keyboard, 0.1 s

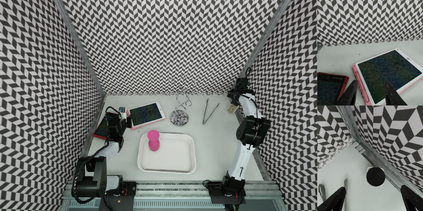R 570 738 653, 47 74 48, 71 0 -70, 83. L -212 736 513, 13 28 95, 99 0 -14, 39. Camera 910, -1 78 63, 100 1 0

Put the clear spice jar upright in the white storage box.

R> d3 f3 w3 x1
